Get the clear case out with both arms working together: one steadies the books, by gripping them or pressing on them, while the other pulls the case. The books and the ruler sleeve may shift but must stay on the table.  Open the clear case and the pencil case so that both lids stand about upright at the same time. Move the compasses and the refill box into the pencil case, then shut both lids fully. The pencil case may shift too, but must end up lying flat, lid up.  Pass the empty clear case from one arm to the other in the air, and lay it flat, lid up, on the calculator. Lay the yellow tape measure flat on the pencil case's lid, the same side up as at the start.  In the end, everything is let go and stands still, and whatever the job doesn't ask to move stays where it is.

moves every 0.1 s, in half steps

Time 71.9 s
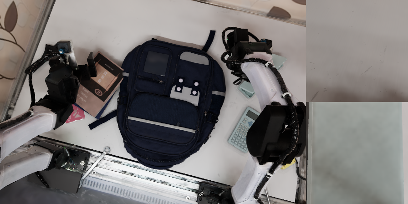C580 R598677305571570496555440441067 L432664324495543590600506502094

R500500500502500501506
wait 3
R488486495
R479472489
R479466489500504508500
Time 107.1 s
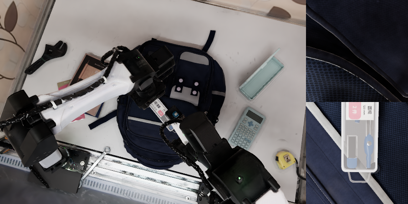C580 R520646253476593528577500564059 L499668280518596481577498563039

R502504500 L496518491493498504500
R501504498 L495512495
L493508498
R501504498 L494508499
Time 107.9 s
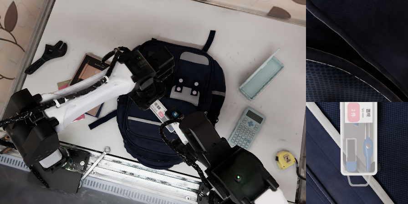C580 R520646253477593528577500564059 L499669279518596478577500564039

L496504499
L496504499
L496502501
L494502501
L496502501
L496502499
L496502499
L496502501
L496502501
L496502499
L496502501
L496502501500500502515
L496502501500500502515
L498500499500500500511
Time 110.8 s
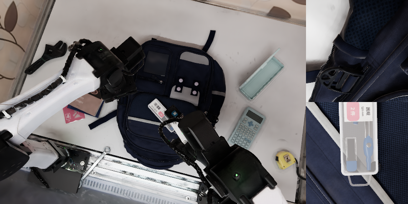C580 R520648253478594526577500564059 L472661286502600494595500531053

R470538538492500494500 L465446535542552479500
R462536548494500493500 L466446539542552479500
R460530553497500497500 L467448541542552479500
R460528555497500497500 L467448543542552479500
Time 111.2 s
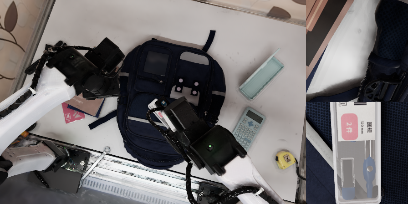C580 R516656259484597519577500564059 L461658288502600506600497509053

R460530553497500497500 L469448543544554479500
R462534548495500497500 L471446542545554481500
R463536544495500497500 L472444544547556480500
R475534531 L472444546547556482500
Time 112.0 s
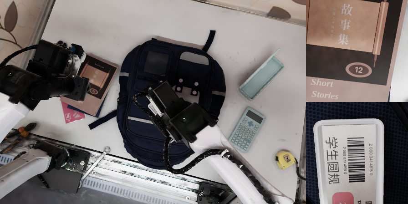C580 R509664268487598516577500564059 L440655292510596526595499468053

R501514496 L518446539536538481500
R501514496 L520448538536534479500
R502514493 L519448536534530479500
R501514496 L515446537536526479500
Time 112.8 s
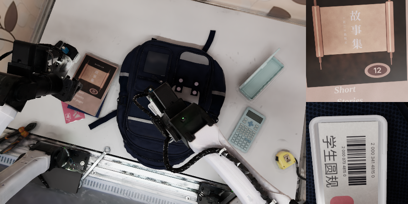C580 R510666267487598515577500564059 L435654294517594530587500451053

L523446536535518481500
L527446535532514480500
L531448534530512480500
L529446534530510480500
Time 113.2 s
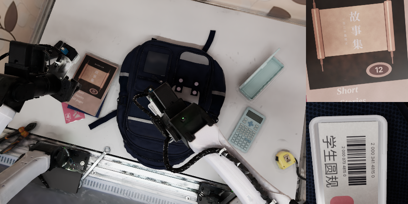C580 R510666267487598515577500564059 L434654294518593530585500447053

L529446534530510480500
L527446535528508481500
L527452533527506483500
L521464528519506487500
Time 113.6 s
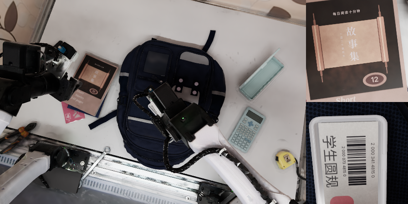C580 R510666267487598515577500564059 L436650296524590537584500445053

L516474523515504492500
L508482517509502496500
L503486512506500499500
L501490506
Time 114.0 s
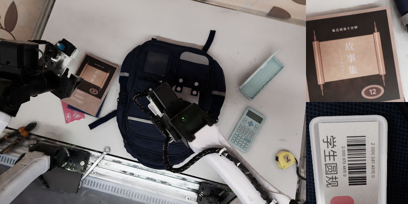C580 R510666267487598515577500564059 L438648298528587541583500444053

L499494502
hold
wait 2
R500500500500500500495
R500500500500500500495
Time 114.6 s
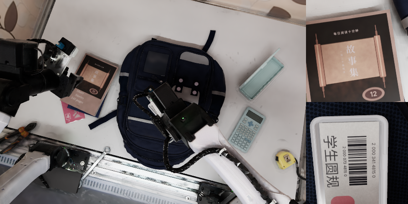C580 R510666267487598515577500564056 L438647299528587541583500444053

R500500500500500500495
R500500500500500500495
R500500500500500500495
R500500500500500500495
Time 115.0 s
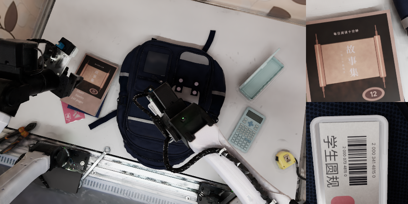C580 R510666267487598515577500564049 L438647299528587541583500444053

R500500500500500500495
R500500500500500500495
R500500500500500500495
R500500500500500500495
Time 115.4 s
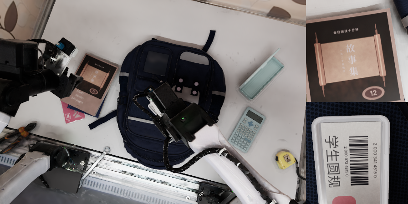C580 R509666267487598515577501564042 L438647298527587541583500444053

R500500500502500500495
R500500500502500500495
R500500500501500498495
R500500502501500498495
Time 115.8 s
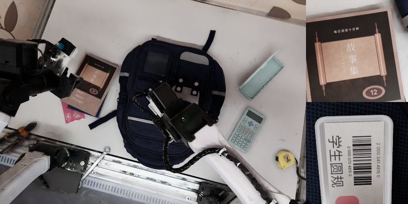C580 R509666267487598515577501564039 L438647298527587541583500444053

R500500500502500500495
R502492501488500511508
R503484503479500524500
R500482502468500537500
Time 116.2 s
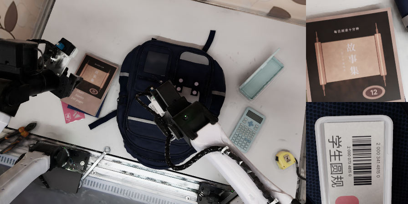C580 R510665267482598510577507563039 L438647298527587541583500444053

R501480504463498542500
R492482500460494545500
R486484495460492547500
R486484493459492549500
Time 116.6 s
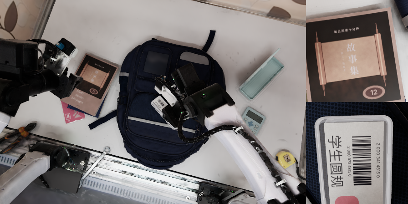C580 R512664269464593494575532558039 L438647298527587541583500444053

R487482491459492551500
R490484492457492552500
R489486490457494552500
R491486490457494552500
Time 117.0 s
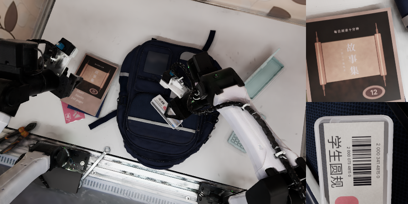C580 R512663271445581478565557550039 L438647298527587541583500444053

R493488487457494552500
R491490488467494541500
R490490486478496528500
R490490484485496516500
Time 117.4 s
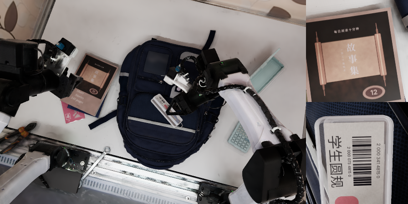C580 R513663272433568470554572543039 L438647298527587541583500444053

R492490483488496511500
R492492485488498509500
R492492485488500509500
R493492487487500507500
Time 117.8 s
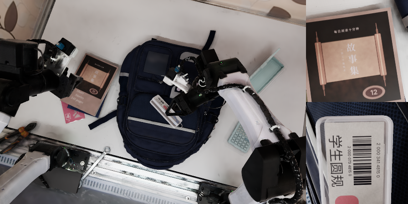C580 R512663271432566468551574543039 L438647298527587541583500444053

R495492489491500504500
R498494492494500501500
hold
hold
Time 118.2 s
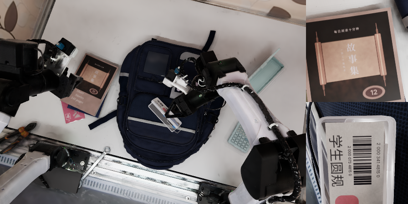C580 R512662269431563465550577539039 L438647298527587541583500444053

R501500506
R501500506
R501500506
R501500506
R501500506
R501500506
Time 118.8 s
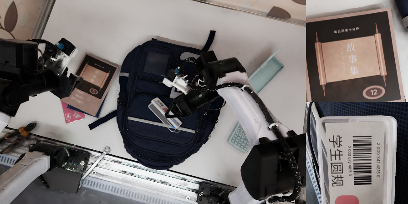C580 R511662269431563465550577539039 L438647298527587541583500444053

R501500506
R501500504
hold
hold
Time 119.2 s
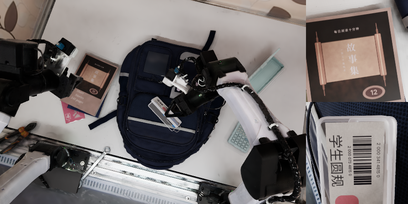C580 R511662270431563465550577540039 L438647298527587541583500444053

hold
R502500500500500498514
R500500500500500500510
R500498500500500500505
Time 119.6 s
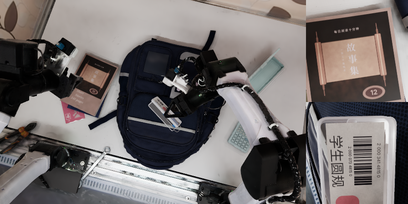C580 R512662270431563466550576541050 L438647298527587541583500444053

R500500498
R500500498
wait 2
R507488504
R513478511
R515456513511504495500
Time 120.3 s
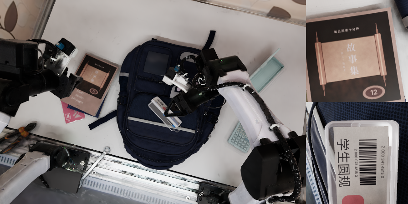C580 R511660271431564467550576542050 L438647298527587541583500444053

R516442508520504491500
R514448499528504481500
R508456498532504472500
R501480496530504464500
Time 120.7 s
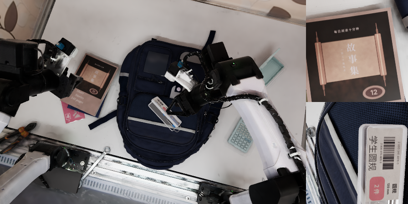C580 R513650272436574479556564553050 L438647298527587541583500444053

R496504491527502458500
R500518492526504455500
R504518499528506454500
R505514503532506453500
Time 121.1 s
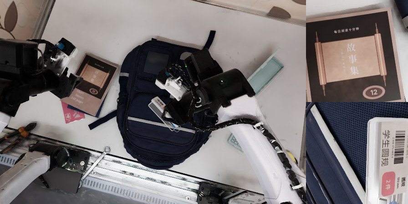C580 R510650268453588488566544561050 L438647298527587541583500444053

R506510507534506455500
R506512507534506455500
R509512510534506455500
R511516512536508454500
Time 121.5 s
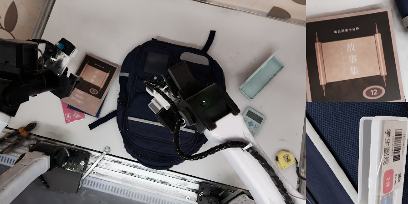C580 R508650267473596502571519568050 L438647298527587541583500444053

R512516514538508456500
R514520515541508457500
R513520518543510458500
R513520521546510460500
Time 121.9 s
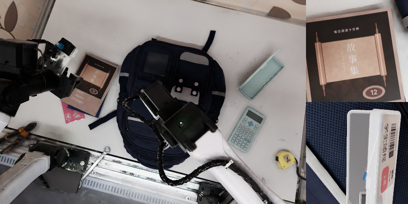C580 R508653265494598517571492570050 L438647298527587541583500444053

R510518522546510460500
R510516524548510461500
R511516526548510461500
R515522527539510468500
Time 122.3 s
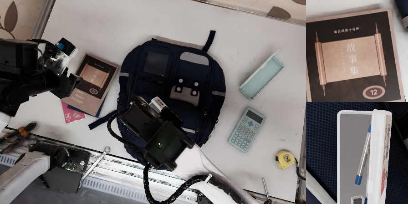C580 R507655264511593535567467566050 L438647298527587541583500444053

R518524531531510476500
R520530532522510480500
R519532528518508483500
R514532523517506486500
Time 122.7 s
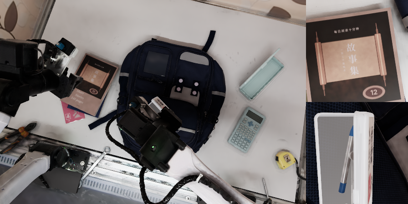C580 R509657266519588543566456561050 L438647298527587541583500444053

R511530520515504486500
R508524517514504488500
R506520515510504491500
R507518513509504494500
